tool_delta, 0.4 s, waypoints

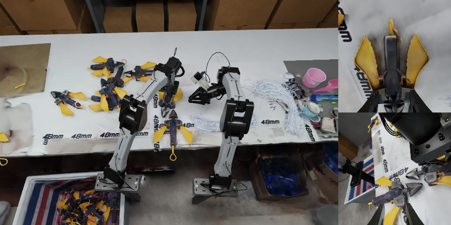R 118 791 526, -89 46 -8, 18 49 85, 30. L 14 874 636, 8 95 29, 97 0 -26, 44. Camera 969, 1 87 49, 100 -1 0

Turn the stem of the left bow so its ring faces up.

R508504492499503495500 L498501513500498501499
